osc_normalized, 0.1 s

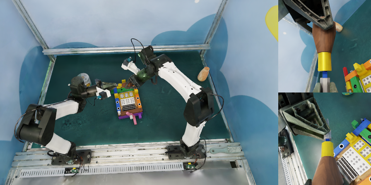R 298 -10 240, -2 71 -70, 77 -43 -46, 33. L 318 70 214, 31 -95 -8, -56 -12 -82, 11. Camera -196 -40 946, 54 -3 -84, -5 -100 0

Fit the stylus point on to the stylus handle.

[0.002, 0.010, -0.002, 0.009, -0.002, 0.004, 0.50, -0.015, -0.009, 0.011, -0.012, -0.009, -0.026, 0.99]
